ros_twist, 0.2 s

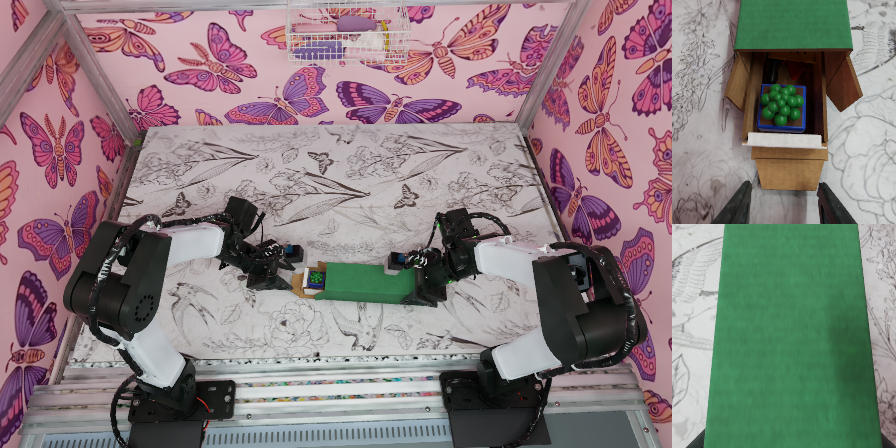R 221 -159 30, 8 59 -81, 99 -10 2, 67. L 252 101 32, -5 -66 -75, -99 10 -2, 44. Camera -156 9 877, 54 -2 -84, -4 -100 0

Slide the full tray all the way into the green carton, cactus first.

right_twist: {linear: {x: 0.000, y: 0.000, z: 0.000}, angular: {x: 0.00, y: 0.00, z: 0.00}}
right_gripper: {position: 0.063}
left_twist: {linear: {x: -0.001, y: -0.008, z: -0.012}, angular: {x: -0.31, y: 0.02, z: -0.02}}
left_gripper: {position: 0.020}
